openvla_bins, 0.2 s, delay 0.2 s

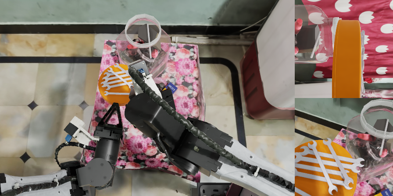R -19 -24 628, -34 -55 77, 91 -39 12, 29. L -82 28 689, 15 -93 34, 1 -34 -94, 19. Camera 919, -1 -32 -95

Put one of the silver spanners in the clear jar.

123 115 135 137 124 128 77 128 128 128 128 128 128 0
